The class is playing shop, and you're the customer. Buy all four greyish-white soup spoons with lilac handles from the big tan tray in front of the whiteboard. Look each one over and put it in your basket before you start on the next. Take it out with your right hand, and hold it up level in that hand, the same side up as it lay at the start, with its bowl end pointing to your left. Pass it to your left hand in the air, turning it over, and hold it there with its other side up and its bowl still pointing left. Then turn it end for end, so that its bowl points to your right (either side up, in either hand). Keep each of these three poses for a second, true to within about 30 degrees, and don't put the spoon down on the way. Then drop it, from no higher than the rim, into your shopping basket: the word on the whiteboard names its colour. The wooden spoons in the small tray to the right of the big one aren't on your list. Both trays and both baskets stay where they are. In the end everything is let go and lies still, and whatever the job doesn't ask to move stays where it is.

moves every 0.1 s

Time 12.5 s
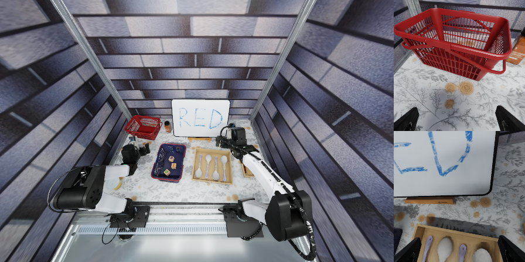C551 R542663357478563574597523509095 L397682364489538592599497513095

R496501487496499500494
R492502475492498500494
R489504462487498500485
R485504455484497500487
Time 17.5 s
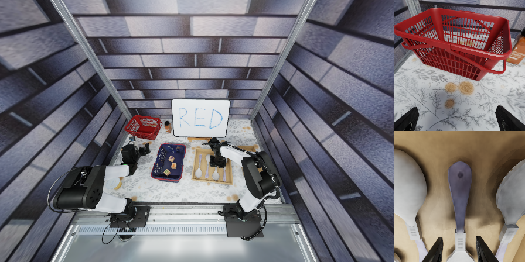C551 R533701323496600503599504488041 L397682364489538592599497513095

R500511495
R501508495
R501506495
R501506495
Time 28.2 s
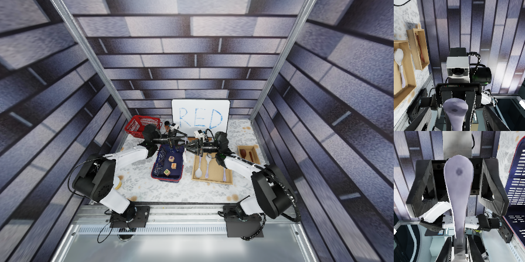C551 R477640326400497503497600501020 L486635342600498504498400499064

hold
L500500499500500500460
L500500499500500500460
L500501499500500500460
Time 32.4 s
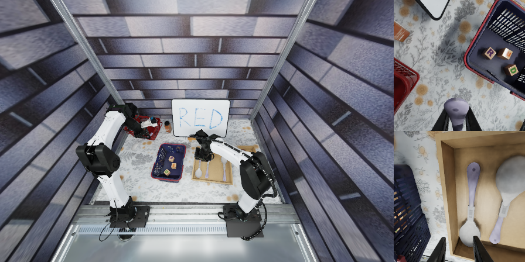C551 R503685328472596508595528490034 L420659360539592505538489408022

R516511488495497490500 L470510498501521518490
R513509491495498493500 L472508498500521518490
R510509493496499494500 L479505495499516513490
R509508494496499495500 L481504494497515512490
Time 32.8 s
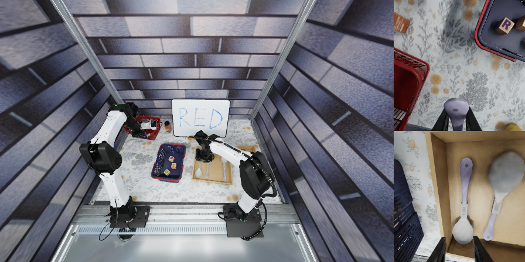C551 R505686327477597506597524491034 L412662362523597505523499403022

R507508495497500496500 L483503494497515510490
R505506496497500497500 L485504495496514510490
R503504498 L489503492495511507490
R502502499 L490502492495510507490
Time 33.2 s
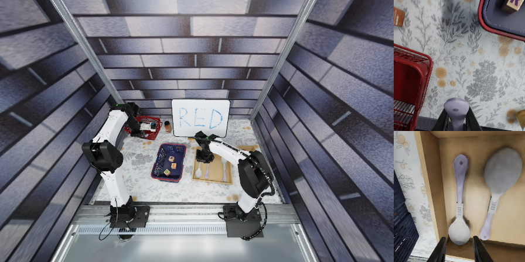C551 R507688326479598504597521491034 L407664364514599504512502401022

L491501492495510506490
L491501492495511507490
L491502492495511507490
L492501491495511506490
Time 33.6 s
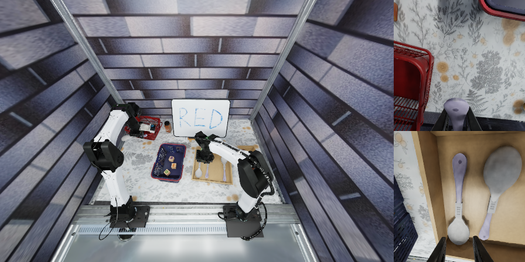C551 R507688326480598503597521491034 L404665365507600503504503400022

L496500491495508504490
L498499491495506502490
L500499491495504500490
L501499491495503500490
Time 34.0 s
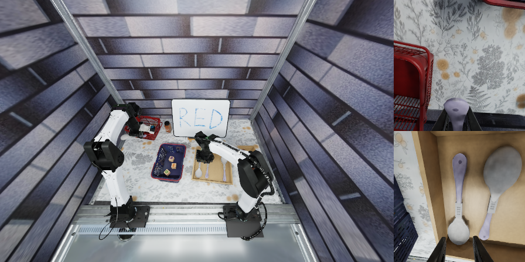C551 R507688326480598503597521491034 L402666365504600502500502400022

L502498490495502499490
L502498490495502499490
L502498490495502499490
L502499491496501499490
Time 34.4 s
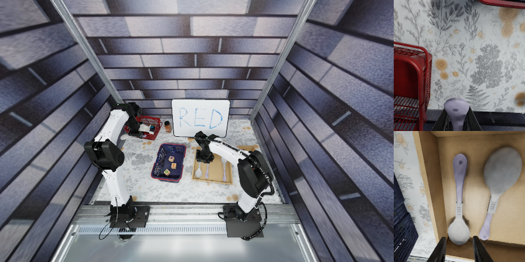C551 R507688326479598503597521491034 L402665364504600500499500400022

L502500493497501499490
L502501496
L502501498
hold
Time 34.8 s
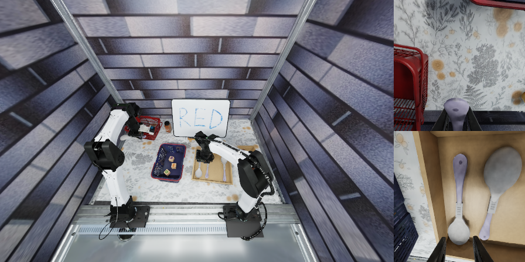C551 R507688326479598503597521491034 L403665363504600498498498400022

hold
hold
hold
hold
hold
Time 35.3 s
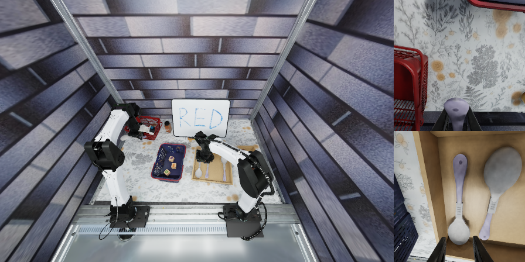C551 R507688326479598503597521491034 L403665363505600498498498400022

hold
hold
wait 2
L500499501501477500490
L499499501500455500490
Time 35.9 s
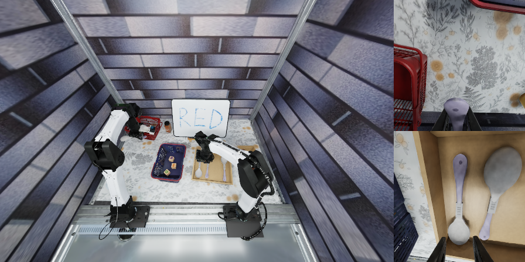C551 R507688326479598503597521491034 L403666362505600498506498400022

L499498501500436500490
L499498501500426500490
L499498501500421499490
L499498501500418499490
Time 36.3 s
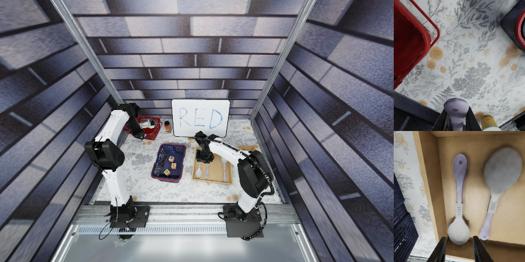C551 R507688326479598503597521491034 L404666363505600501559498419022

L499498500500417499490
L498498500500417500490
L498498500500416500490
L498498500500416500490
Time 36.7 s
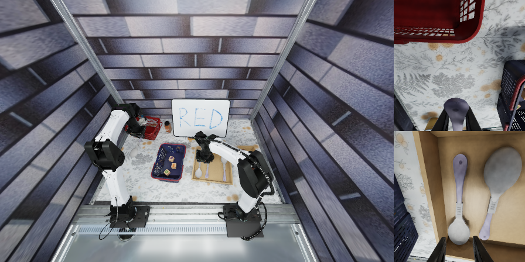C551 R507688326479598503597521491034 L405666363504600505600497493022

L498498500500416500490
L498498500500416500490
L498498500500416500490
L497498500500416500490
